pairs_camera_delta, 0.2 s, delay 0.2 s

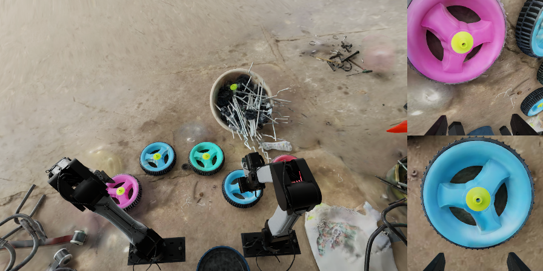R 204 234 1053, -5 38 92, 98 -15 12, 61. L -427 232 1019, 39 38 83, 61 -79 7, 63. Camera 1160, -1 -56 -83

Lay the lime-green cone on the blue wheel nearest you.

R: position x=+1 y=+0 z=-3 rotation rx=+0.0 ry=-0.1 rz=+0.1 grip=+1 | L: rotation rx=+0.1 ry=+0.0 rz=+0.1 grip=-1
